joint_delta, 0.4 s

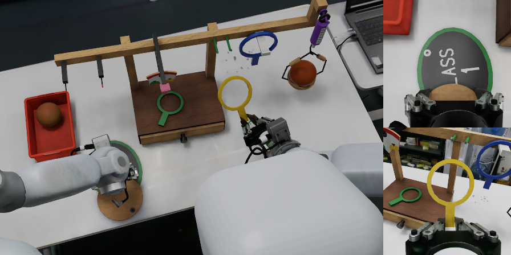R joints 23 20 -87 129 91 -3 52, 485 -209 195, 79 10 -60, 18 -98 8, 18. L joints -32 -57 106 -97 -150 5 -42, 473 166 13, 25 2 -97, 3 -100 -1, 85. Camera -31 79 1314, 42 -12 -90, -27 -96 0

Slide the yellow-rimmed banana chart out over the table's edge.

R380507499440300695545482 L526536473439480414446499
